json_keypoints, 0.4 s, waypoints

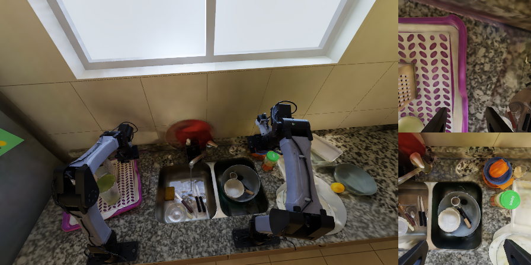R 278 -353 305, 46 1 -89, 2 -100 0, 92. L 404 275 118, 22 6 -97, 26 -97 -1, 47. Camera -122 -64 839, 69 -5 -72, -9 -100 -2
{"right": {"points": [223.2, -354.2, 411.6, 277.5, -297.4, 305.1, 279.3, -409.4, 305.1]}, "left": {"points": [378.1, 267.3, 235.1, 412.5, 242.7, 118.0, 395.5, 307.2, 118.4]}}

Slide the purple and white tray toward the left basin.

{"right": {"points": [223.1, -354.2, 411.7, 277.5, -297.3, 305.2, 279.3, -409.3, 305.2]}, "left": {"points": [386.2, 268.3, 193.1, 409.4, 240.9, 73.9, 392.4, 305.2, 74.3]}}
